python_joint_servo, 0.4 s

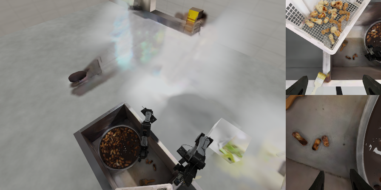R joints 43 151 75 -3 -1 20, 300 -18 -216, 12 14 -98, 39 -92 -9, 44. L joints 13 77 99 -84 7 11, 275 345 312, 49 -1 -87, 1 -100 2, 92. Camera 532 257 1447, -37 -47 -80, -78 62 0
right.servo_j([0.744, 2.637, 1.304, -0.051, -0.023, 0.347])
right.gripper.move(0.044)
left.servo_j([0.231, 1.336, 1.725, -1.464, 0.121, 0.187])
left.gripper.move(0.092)

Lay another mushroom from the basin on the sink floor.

right.servo_j([0.490, 2.527, 1.134, 0.047, -0.216, -0.573])
